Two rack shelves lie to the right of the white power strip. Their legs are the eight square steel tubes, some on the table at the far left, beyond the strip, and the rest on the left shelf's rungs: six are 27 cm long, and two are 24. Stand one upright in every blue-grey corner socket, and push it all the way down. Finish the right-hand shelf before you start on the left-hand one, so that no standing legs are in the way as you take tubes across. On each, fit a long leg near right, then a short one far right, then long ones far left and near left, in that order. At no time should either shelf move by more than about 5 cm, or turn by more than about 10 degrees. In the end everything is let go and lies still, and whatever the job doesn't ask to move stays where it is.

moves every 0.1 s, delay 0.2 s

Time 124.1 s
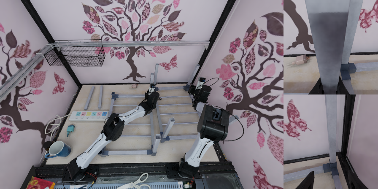C551 R602656403511517598599505488057 L514669402499515599600503501020

L508507500503501495490
L508507500503501495490
L508507500503501495490
L507506500502502496490
L507506500501502496490
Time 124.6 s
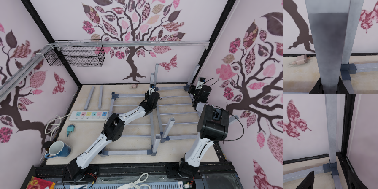C551 R602656403511517598599505488057 L514669402497514599600502503020

L507507500501502496490
L507506501501502496490
L507506501501503496490
L507506501501503496490
L507506500501503496490
L507506500501503496490
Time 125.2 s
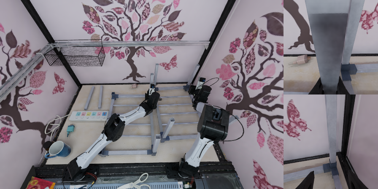C551 R602656403511517598599505488057 L514669402496513599600502504020

L507506501501503496490
L505502500501502497539
L503497500500501498539
L504492499501502497530
L507467498505502492500
L513438494508503488500
L513430490506504489500
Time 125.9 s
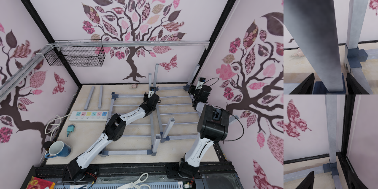C551 R602656403511517598599505488057 L512681403494522597599512504057

L513425478500505494500
L513420468496506497500
L502421454489508503500
L490424444483508509500
L461435450478505512500
